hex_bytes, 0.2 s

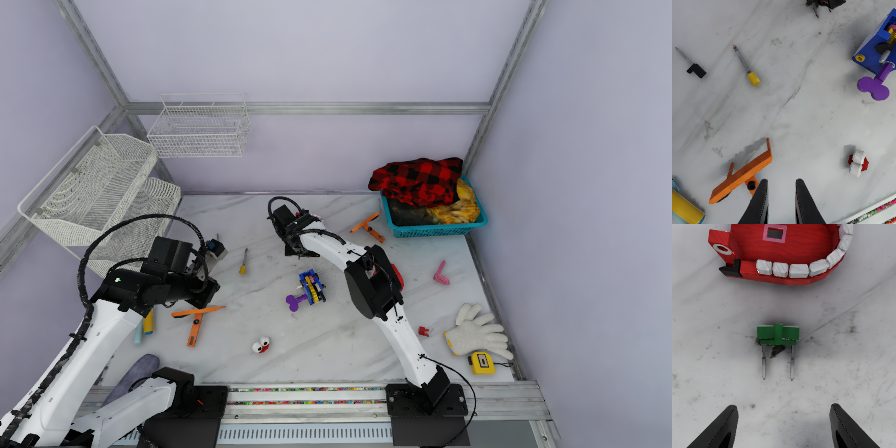R -101 817 533, -1 91 41, 100 2 -1, 64. L -307 673 330, 16 88 45, 89 7 -46, 18. Camera 883, 0 79 62, 100 -1 0

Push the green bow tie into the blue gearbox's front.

7EB7D28377F781081A4E77EE7D77E07E27EF7CDCC4
